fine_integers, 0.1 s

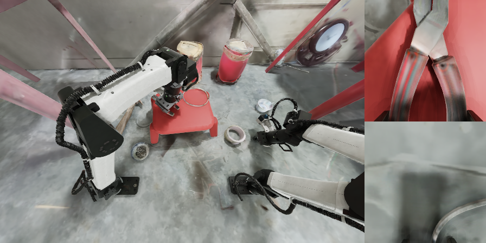R 221 -414 14, 25 3 -97, 11 -99 0, 32. L 342 76 157, 18 24 -95, 78 -62 -1, 64. Camera 41 5 564, 47 0 -88, 0 -100 -1
22064,-41414,1401,-30947,-1778,-3956,3206,34159,7637,15733,-26753,-12899,-4113,6356

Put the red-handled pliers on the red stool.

22064,-41414,1401,-30947,-1778,-3956,2814,34163,7631,15751,-26761,-12900,-4131,2782
